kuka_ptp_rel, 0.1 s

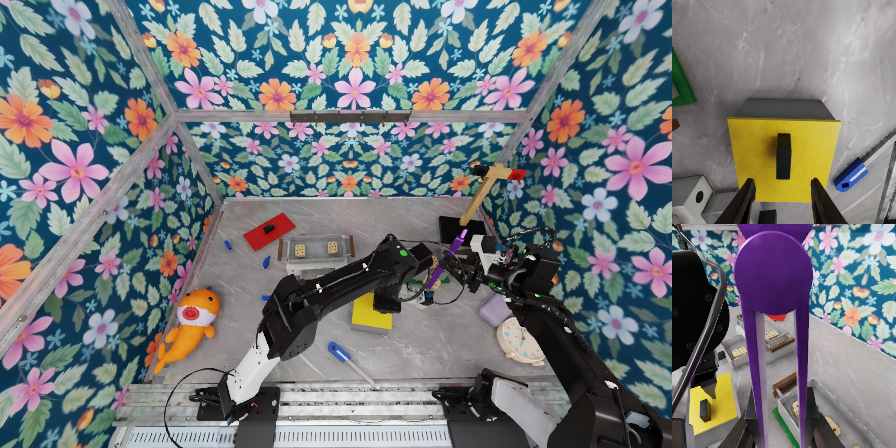R joints -17 61 35 1 -71 -25, 294 -228 247, 55 82 -17, 83 -56 0, 33. L joints -60 126 119 -79 1 39, 222 -74 119, -1 -3 -100, -99 15 0, 42. Camera -44 63 804, 63 0 -77, 0 -100 0

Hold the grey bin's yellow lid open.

R: GRIP(27.1)
L: PTP_REL {A1 0.02, A2 -0.12, A3 -1.23, A4 1.15, A5 0.00, A6 0.02}
L: GRIP(41.9)
